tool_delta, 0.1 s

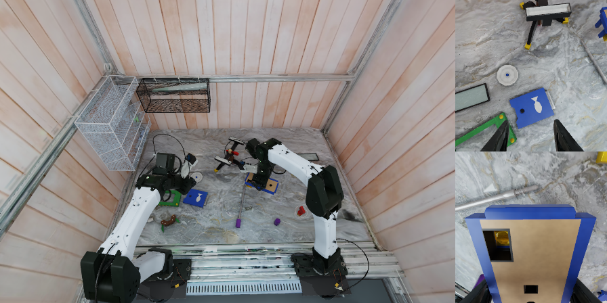R 155 786 451, 4 100 -1, 44 0 90, 74. L -164 703 412, 34 79 50, 83 0 -56, 47. Camera 880, 0 78 63, 100 0 0

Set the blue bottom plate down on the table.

R518484488500504477486 L500500500500500500500
